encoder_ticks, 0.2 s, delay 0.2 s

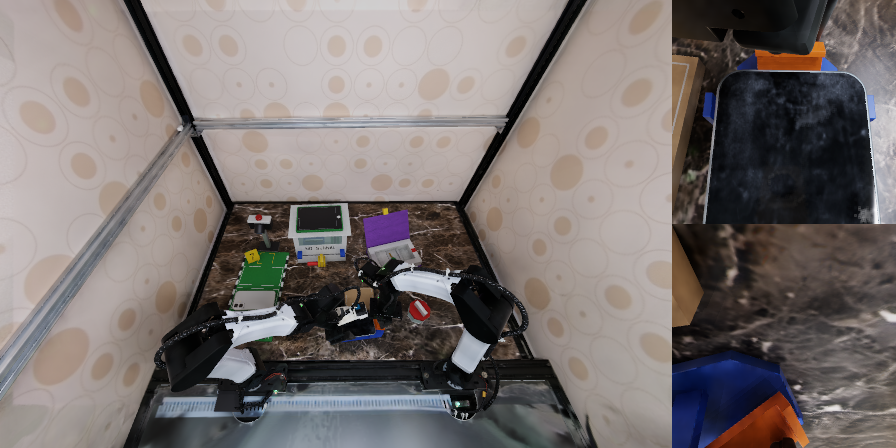R joints 45 102 60 -60 -13 53, 147 -100 33, -30 3 -95, -15 -99 2, 0. L joints -55 79 33 -9 17 20, 136 13 60, 7 -63 -77, -99 -14 3, 71. Camera -130 60 887, 64 -1 -76, -1 -100 0
2565,3205,2734,1364,1895,2654,0,1418,2944,2421,1951,2246,2272,71

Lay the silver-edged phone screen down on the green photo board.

2566,3207,2726,1383,1887,2655,0,1414,2902,2516,1784,2240,2278,60
